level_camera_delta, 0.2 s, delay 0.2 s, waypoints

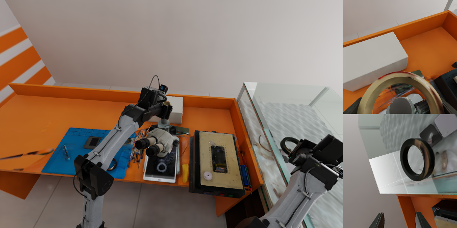R 532 528 319, 52 54 66, -34 84 -42, 36. L -19 561 570, 40 55 73, 87 0 -48, 81. Camera 875, 2 73 68, 100 -3 0

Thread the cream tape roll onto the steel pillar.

R500500500500500500501 L501515503500500500472
